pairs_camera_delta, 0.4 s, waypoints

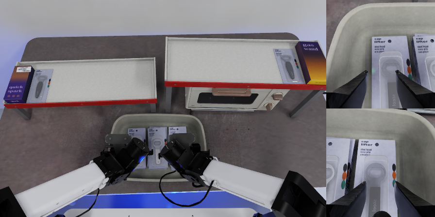R 69 140 846, -3 -20 98, 100 -4 2, 36. L -121 134 833, -2 -21 98, 100 -1 2, 36. Camera 873, 0 -48 -88

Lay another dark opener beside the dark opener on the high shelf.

R: position x=-6 y=+3 z=+3 rotation rx=+0.9 ry=+0.2 rz=+0.5 grip=-1 | L: position x=+5 y=+5 z=+1 rotation rx=+0.2 ry=-0.7 rz=-0.5 grip=+1
